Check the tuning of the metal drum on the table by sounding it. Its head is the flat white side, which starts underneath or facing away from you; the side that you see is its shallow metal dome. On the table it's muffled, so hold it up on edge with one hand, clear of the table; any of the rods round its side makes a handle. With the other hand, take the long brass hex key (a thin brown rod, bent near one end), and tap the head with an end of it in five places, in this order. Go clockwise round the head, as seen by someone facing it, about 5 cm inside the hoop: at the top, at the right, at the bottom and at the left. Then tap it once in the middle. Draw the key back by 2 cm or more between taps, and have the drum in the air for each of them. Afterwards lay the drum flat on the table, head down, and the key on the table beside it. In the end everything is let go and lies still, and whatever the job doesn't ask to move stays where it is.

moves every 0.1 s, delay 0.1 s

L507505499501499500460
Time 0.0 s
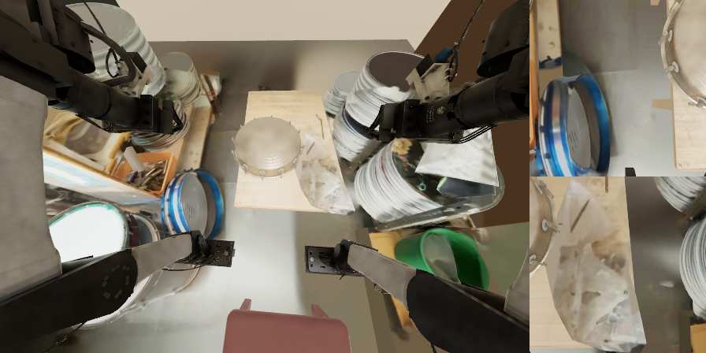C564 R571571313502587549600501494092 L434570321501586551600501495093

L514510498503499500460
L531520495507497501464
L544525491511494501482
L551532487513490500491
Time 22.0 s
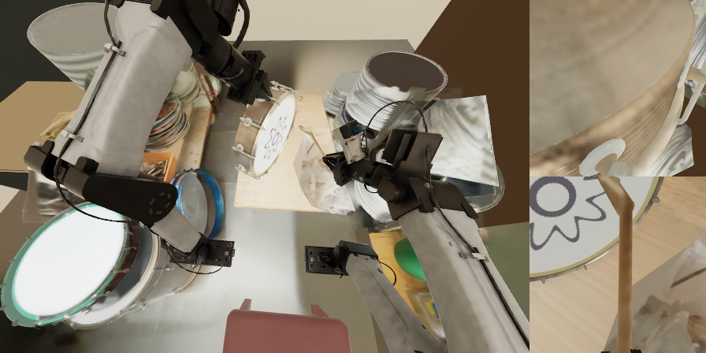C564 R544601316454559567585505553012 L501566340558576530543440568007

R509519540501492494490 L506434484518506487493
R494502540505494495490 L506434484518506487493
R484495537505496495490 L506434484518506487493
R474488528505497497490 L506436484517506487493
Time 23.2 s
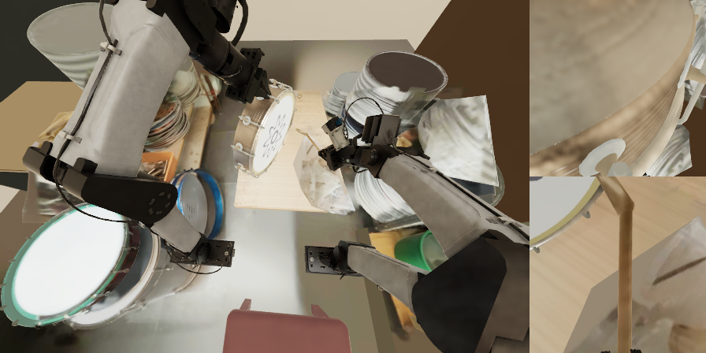C564 R547615330458569559584505554012 L501565341558575531543440567007

R482520453500493496490 L507438482517507487493
R470524458498495495490 L507438483517506487493
R465525465497497494490 L507438483517506487493
R464517484499500495490 L507438482517506487493
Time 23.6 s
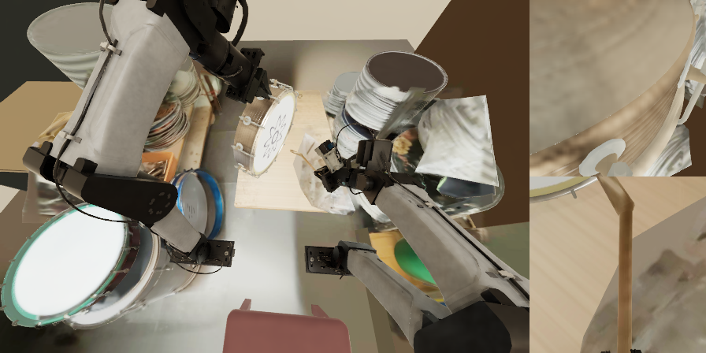C564 R543623316457573553580504559012 L501565341558575531543440567007

R467510498499504497490 L507438482516506487493
R471502510500506499490 L507438482517506487493
R475500514499506500490 L507438483517506487493
R482495516501506501490 L507438482517506487493
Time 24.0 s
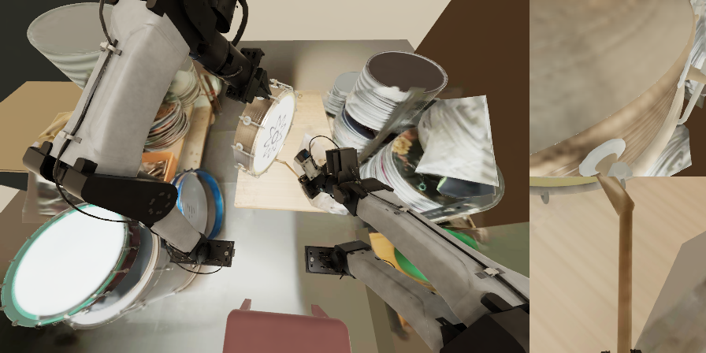C564 R528630312460578548578502563012 L501565341558575531543440567007

R485487518504505501490 L507438482517506487493
R507482505506503502490 L508437481516507486493
R529482491506502503490 L510437480516508485493
R533475475508500504490 L510437480516508485493
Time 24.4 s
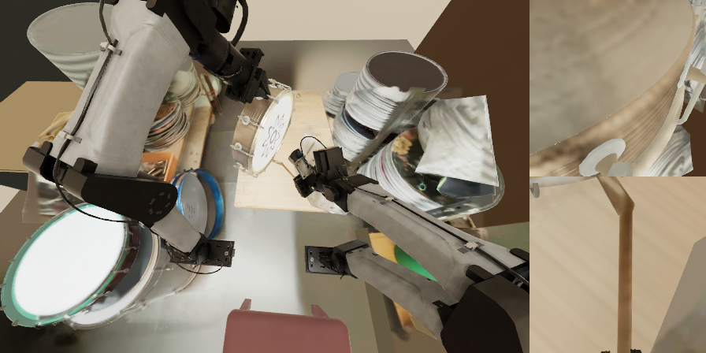C564 R528632313464580547581502558012 L500565341557576532543440567007

R522473463510496505490 L509437481516507485493
R497463459513494507490 L508438482516507486493
R481456458515494508490 L508438482516507486493
R468455463514495509490 L508438482516507486493
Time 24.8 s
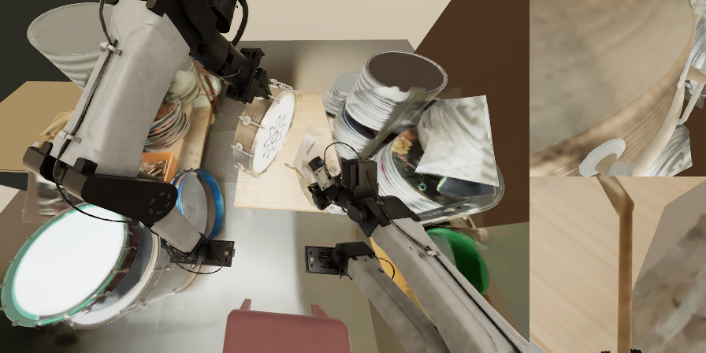C564 R535624301462576553582501557012 L501565341558575531543440567007

R465459469511499509490 L508438482516507486493
R466469487507504508490 L508438482516506486493
R469470504506509507490 L508438482516506486493
R475475519506511506490 L507438482516506486493
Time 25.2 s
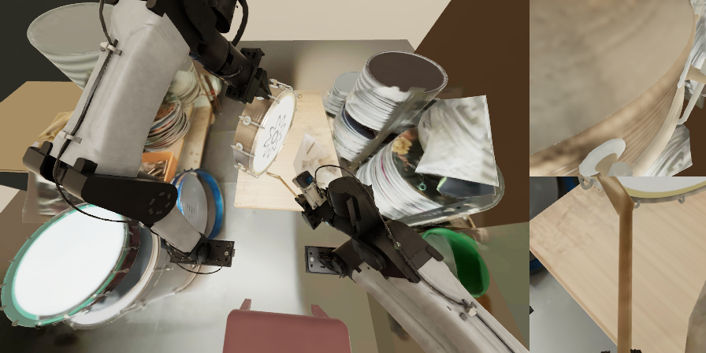C564 R520615289451568555574500567012 L501565341558575531543440567007

R478482523504511504490 L508438482516506486493
R484485521504509504490 L508438482516506486493
R486482517504506504490 L508438482516506486493
R509480500505504505490 L510437479514507484493
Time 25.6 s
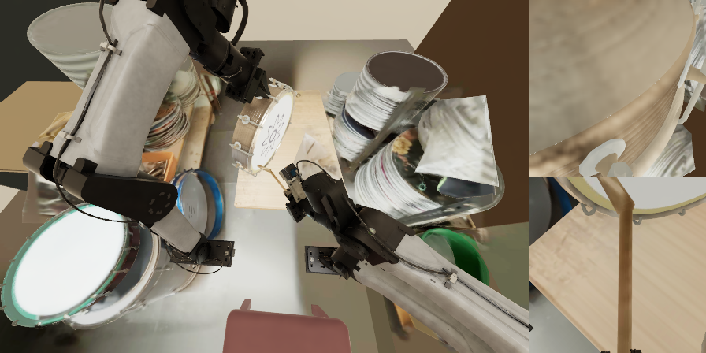C564 R513615294455568558579499562012 L500565342556576533544439566007

R530478485506502506490 L512437478513507483493
R543479487506501506490 L512437478513508483493
R543485497506499505490 L510437479514507485493
R533494513503494502490 L508438481515507486493
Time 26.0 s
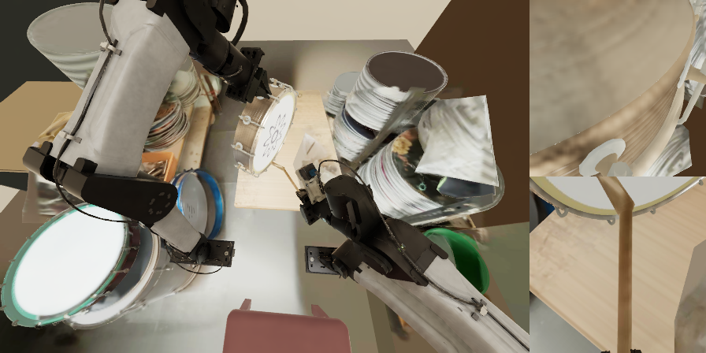C564 R522611292458566563583500555012 L501565341558575531543439567007

R522495523504489502490 L507438482516506487493
R507493532505485502490 L507438483517506486493
R497487537507484503490 L507437484517506486493
R482482536508486503490 L507438483517506487493
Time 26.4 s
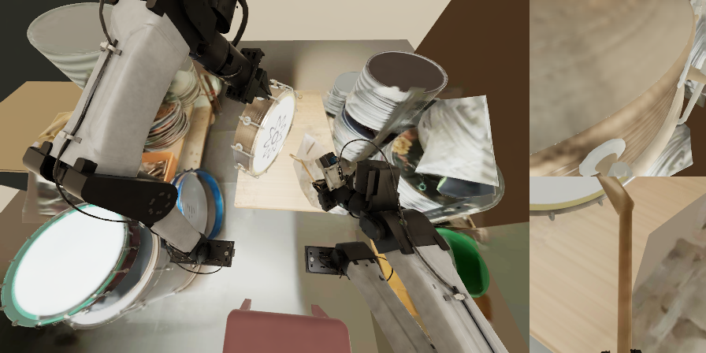C564 R537614303462569562586503551012 L501565340558575530543440567007

R472479535509490502490 L507438483516506487493
R467480527507494502490 L507438483516506487493
R469481522506498502490 L507438483517506486493
R478481518505501502490 L507438483517506486493
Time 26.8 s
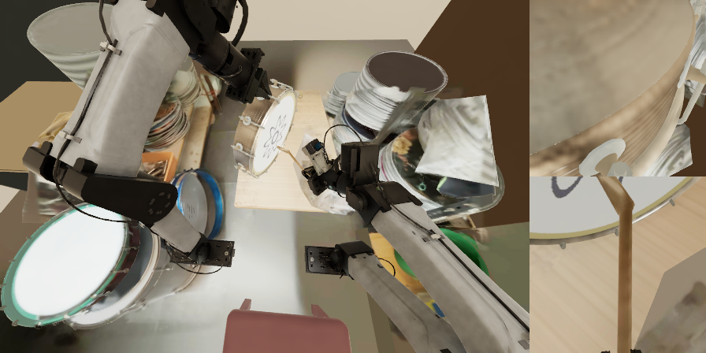C564 R528615313454568558580502560012 L501565341558575531543440567007

R482481516505502503490 L508438482516506486493
R508481498505501503490 L511437479515508485493
R531481483506500503490 L513437477514509484493
R542479476507499503490 L513437477514509483493
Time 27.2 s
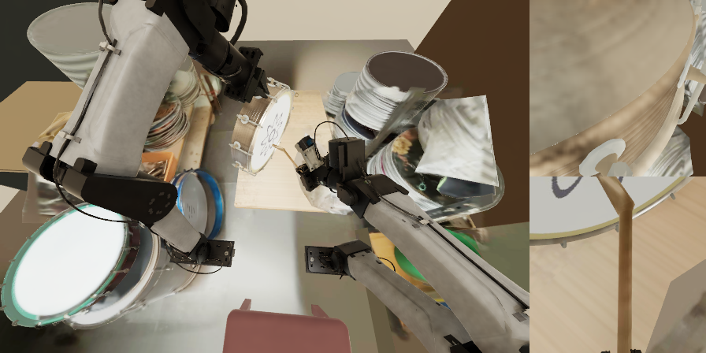C564 R525616315456569557581503559012 L499565342555576534543439567007

R537483473509495502490 L511438478515508485493
R517489481507491502490 L509438480515507486493
R500491489508490502490 L508439481516506487493
R491491495507490502490 L508439481516506487493
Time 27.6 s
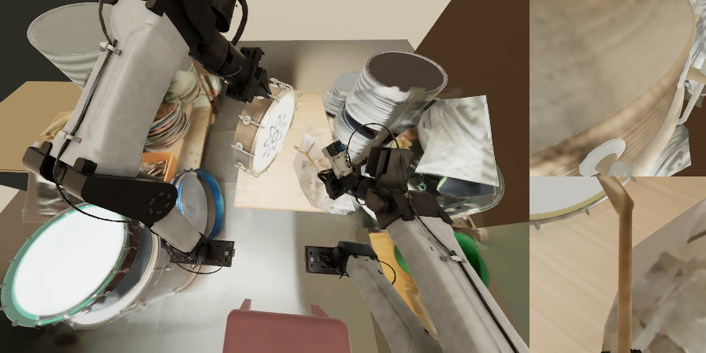C564 R542612308460568561585504552012 L501565341558575531543439567007

R493492495506493502490 L508439481516506487493
R495492496505495501490 L507439481516506487493
R496493497504496501490 L507439482516506487493
R496493497504497501490 L507439482516506487493
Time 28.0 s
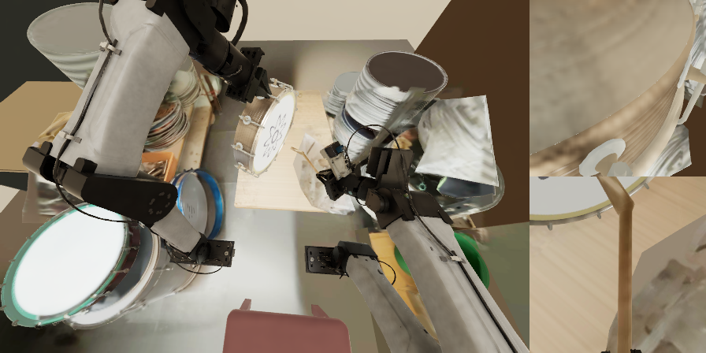C564 R540612308456566560582503557012 L501565341558575531543439567007

R496493497504497501490 L507439482516506487493
R496493497504497501490 L507439482516506487493
R497493497504498501490 L507439482516506487493
R497493497504498501490 L507440482515506487493
R497493497504498502490 L506444482514506488493
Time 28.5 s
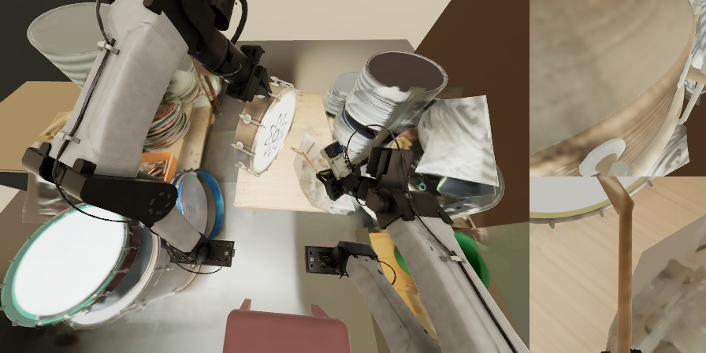C564 R540612308456566560582502558012 L501563341560573532542437565007

R497493497504498502490 L504454482512505490493
R497493497504498501490 L501464484509503493493
R496493497504497501490 L499470487508502494493
R497493497504497501490 L499473489507502495493
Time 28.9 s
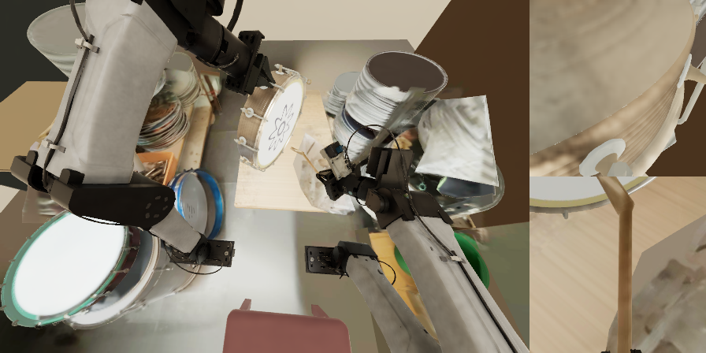C564 R540612308456566560582502558012 L503557339565568534540432561007

R497493497504498502490 L498474489507502495493
R497493497504498502490 L498473490507502495493
R496493497504497502490 L498474489507502495493
R496493497504497502490 L498473490507502495493
R496493497504497501490 L498474490507502495493
R497493497504498501490 L499473489507502495493
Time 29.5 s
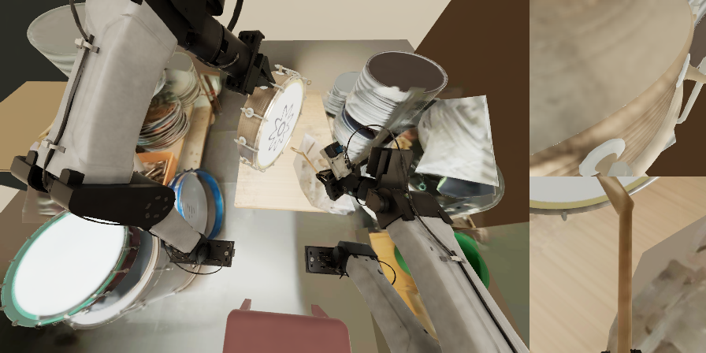C564 R540612308455566560582503558012 L503557339565568534540432561007

R497493497504498501490 L498473489507502495493
R497493497504498501490 L498473490507502495493
R497493497504498501490 L498473490507502495493
R498493497504498501490 L498473490507502495493
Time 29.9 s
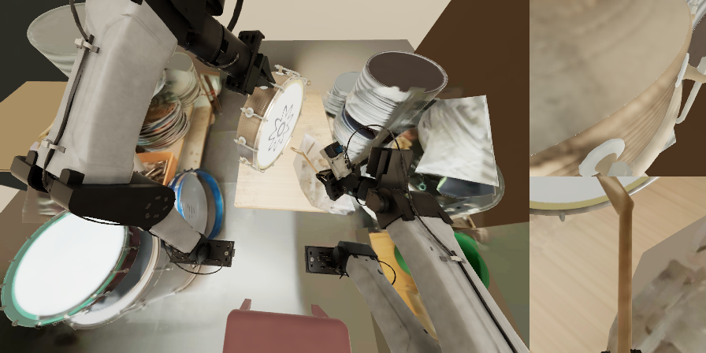C564 R540612308455566560582503558012 L503557339565568534540432561007

R498493497504498501490 L499473489507502495493
R497493497504498501490 L499473489507502495493
R497493497504498501490 L498474490507502495493
R497493497504498501490 L498475490507502496493
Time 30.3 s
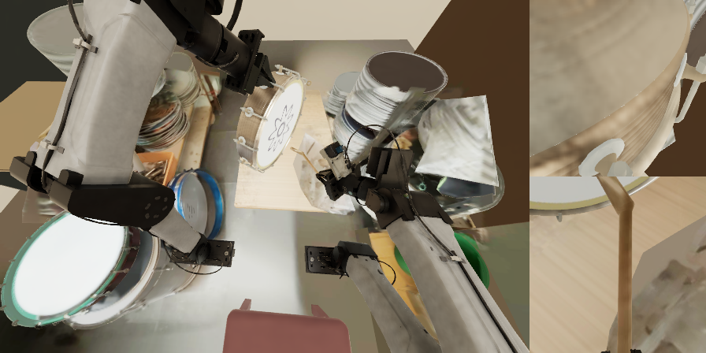C564 R540612308455566560582503558012 L503556339565568534540431561007

R498493497504498501490 L499476491507502496493
R498493497504498501490 L499477491507502496493
R497493497504498501490 L498477491506502496493
R497493497504498501490 L498478491506502496493
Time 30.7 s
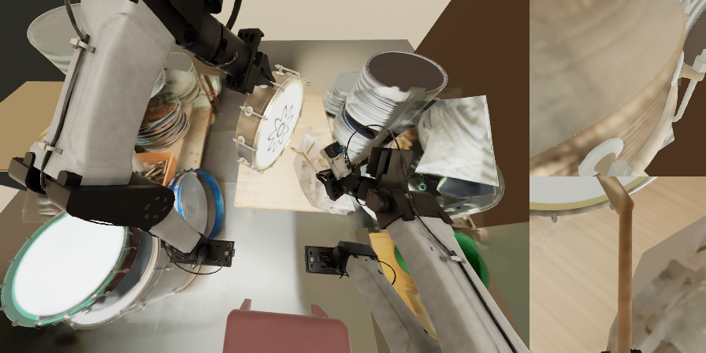C564 R540612308455566560582503558012 L503556339565568534540431560007

R497493497504498501490 L498478491506502496493
R497493497504498501490 L498479491506502496493
R497493497504498501490 L498479492506501496493
R498493497504498501490 L498479492506501496493
R498493497504498501490 L498479492506501496493
R497493497504498501490 L498480492506501497493
R497493497504498501490 L499481493505501497493
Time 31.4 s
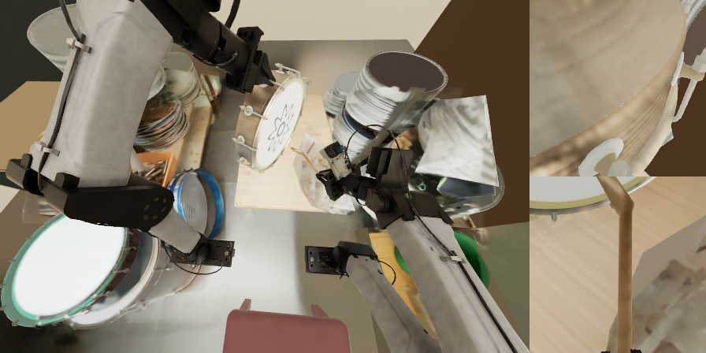C564 R540612308455566560582503558012 L503555338566567535540430560007

R497493497504498501490 L499483494505501497493
R498493497504498501490 L500485495504501497493
R498493497504498501490 L500487495504501497493
R497493497504498501490 L500487495504501497493
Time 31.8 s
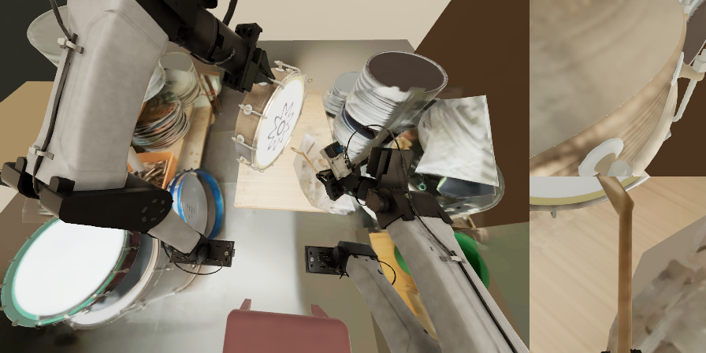C564 R540612308455566560582503558012 L503553338566566536539429559007

R497493497504498501490 L500487495504501497493
R497493497504498501490 L500489495503501498493
R498493497504498501490 L500491495502501498493
R498493497504498501490 L500492496502501498493
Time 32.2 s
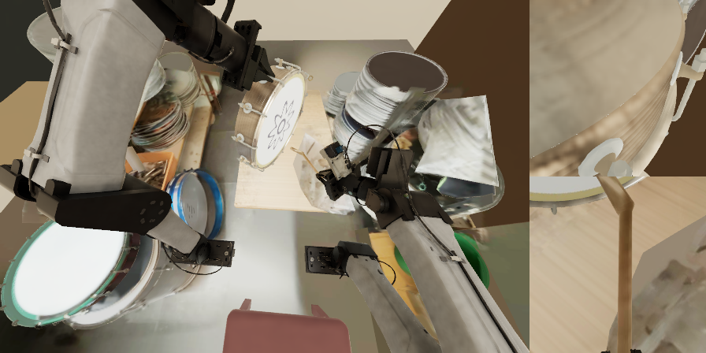C564 R540612308455566560582503558012 L503552338567565537539428557007

R497493497504498501490 L500492496
R497493497504498501490 L500492496
R497493497504498501490 L500492496
R497493497504498501490 L500492496
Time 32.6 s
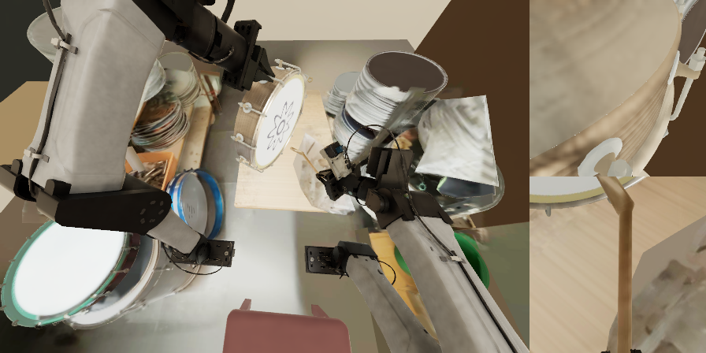C564 R540612308455566560582503558012 L503552338567565537539428557007

R498493497504498501490 L500492496
R498493497504498501490 L500492496
R501485495506498503490 L500492496
R504477493508498504490 L500493496
R510453490515499508490 L500493497
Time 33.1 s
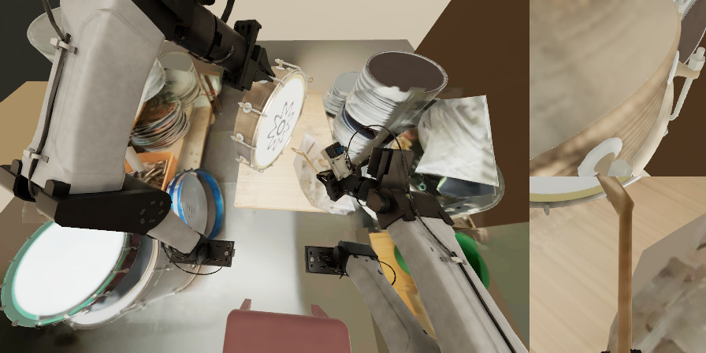C564 R541612307455566560582504557012 L503552337567565537539428557007

R513430488522498511490 L499493497
R509410491529497512490 L500493497
R501404493532495513490 L500493497
R492421493527493511490 L500493497
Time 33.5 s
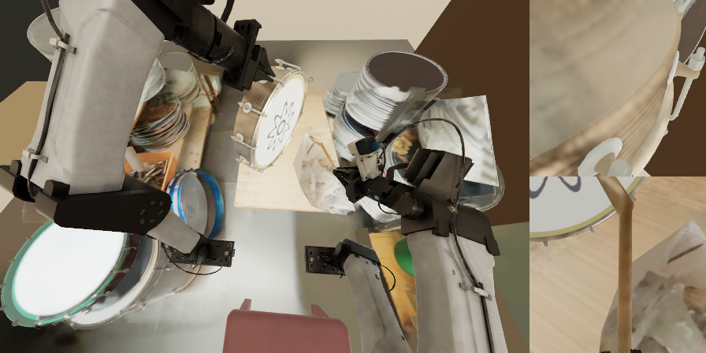C564 R549599304456556570586506550012 L503552337567565537538428557007

R488438492521492509490 L500493497
R487461493513493506490 L500493497
R490473494509495503490 L500494497
R492480494507496501490 L500494498
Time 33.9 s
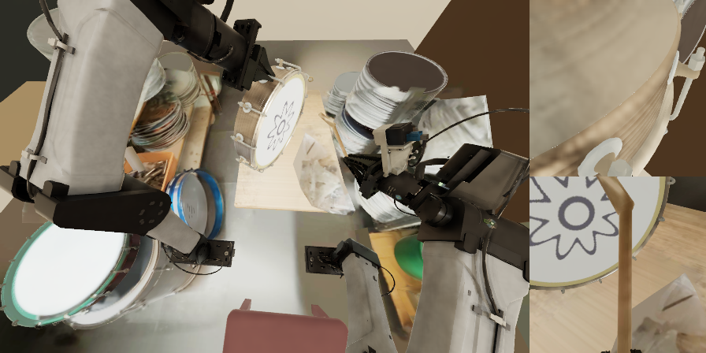C564 R549581304450537578585503553012 L503551337567564537538427557007

R493482495507497500490 L500496499
R494483495507497500490 L500497500
R494484495507497500490 L500498500
R494484495507497500490 L500498500
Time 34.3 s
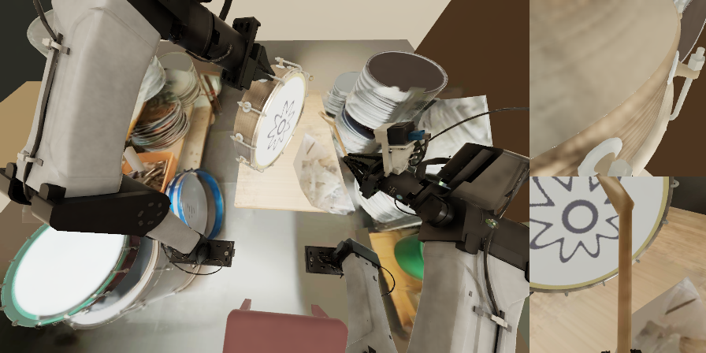C564 R548580304448536578584504554012 L503551337568564537538427557007

R495485495506498500490 L500498500
R495485495506498499490 L500498500
R495485495506498499490 L500498500
R496485495506498499490
R496485495506498499490
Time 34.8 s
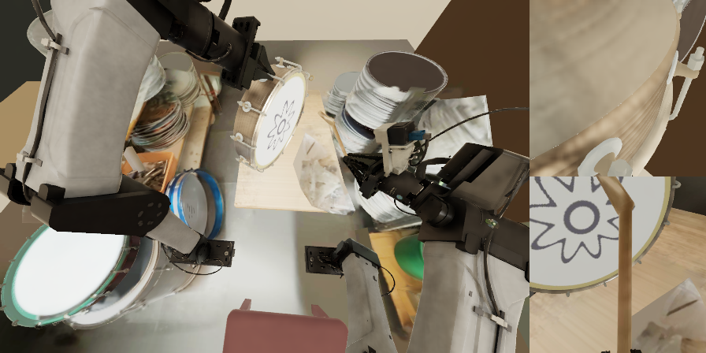C564 R548580304448535578584504554012 L503550337568563537538427556007

R496485495506498499490
R495485495507498499490
R495485496507498499490
R495487496506498499490
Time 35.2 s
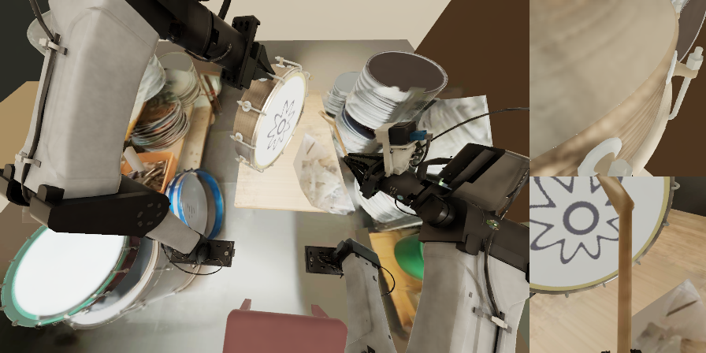C564 R548579304448534578584504554012 L503550337568563537538426556007

R496489497504498500490
R496489497504498500490
R496489497504498500490
R496490497504499500490
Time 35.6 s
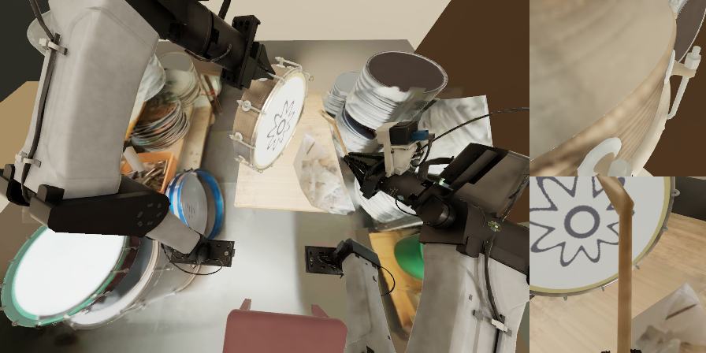C564 R547579303448534578584503555012 L503550337568563537538426556007

R497491497504499500490
R497491497504499499490
R497491497504498499490
R497491497504499499490
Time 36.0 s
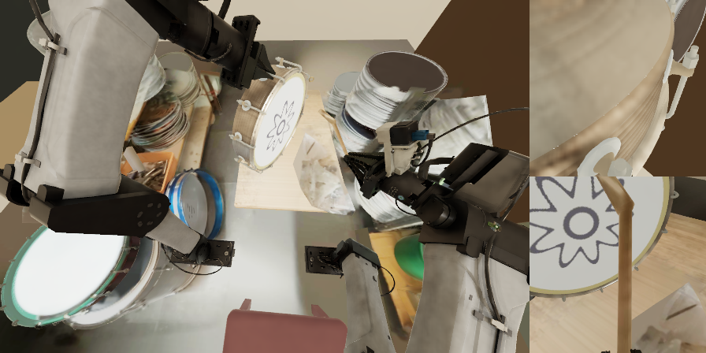C564 R547579303448533578584503555012 L503550337568563537538426556007

R497491497504498499490
R494489498502499498490
R492488499499499496490
R482485505494499493490
R475485512490500490490
R472489519490504492490
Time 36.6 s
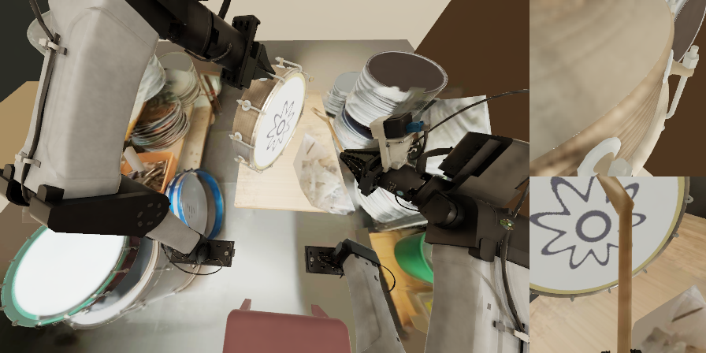C564 R544576304446537575582502558012 L503550337568563537538426556007

R475495524492508493490
R481498525495511496490
R484497524498512498490
R490494519500511499490
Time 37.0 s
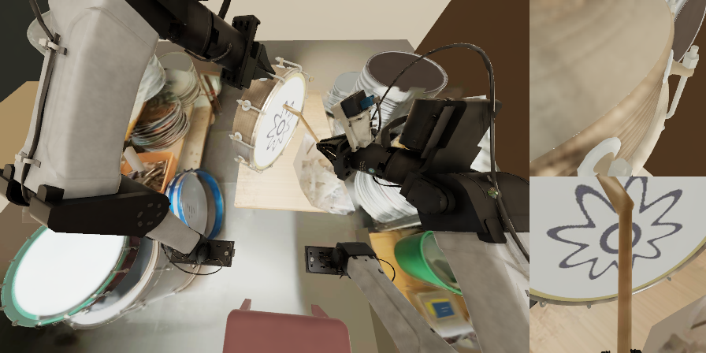C564 R531575310445549568578501563012 L503550337568563537538426556007

R491493516502508500490 L503501497
R515491498502506501490 L507500493498504499493
R535489481503504501490 L509499491498505498493
R546496480502501500490 L510499491498505497493
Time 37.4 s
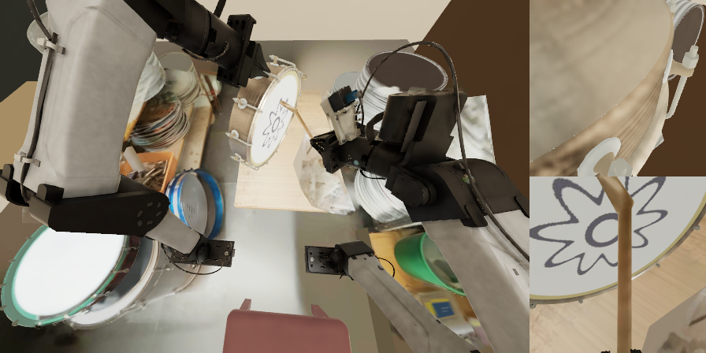C564 R531578314453554570584504554012 L500550339565564541537426556007

R541496486506495499490 L507499495499503498493
R531508506504491496490
R525517522502489494490 L498501503
R517524533499490493490 L497502504
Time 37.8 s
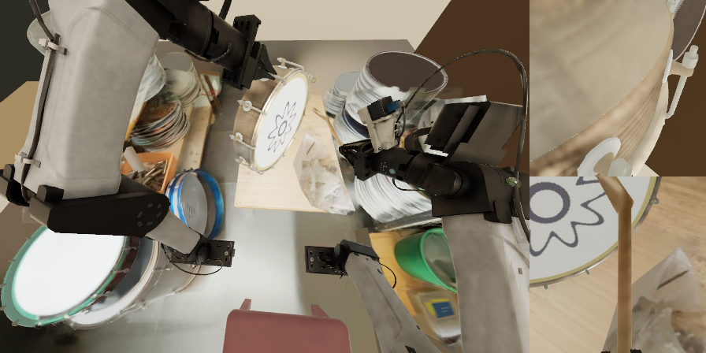C564 R548582312457557570587506549012 L503550336570562536538426555007

R513523538500492493490 L497502504
R498513536502494494490 L497502504
R487505533503497494490 L497502504
R476497526503498496490 L497502504
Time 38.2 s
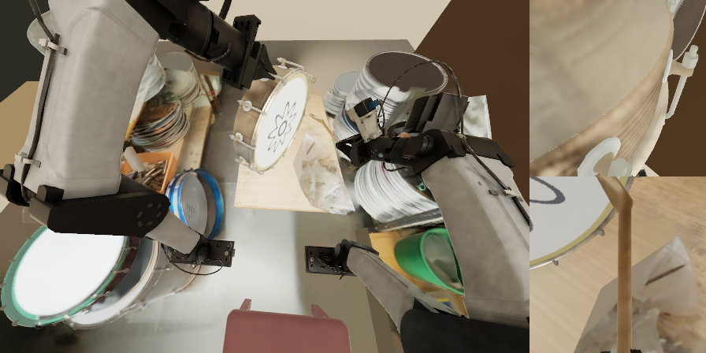C564 R551594325455564563584505555012 L503550336570562536538426555007

R475493522 L497502504
R481491517502503499490 L497502503
R483490514502502500490 L499501501
R508489496 L502500498
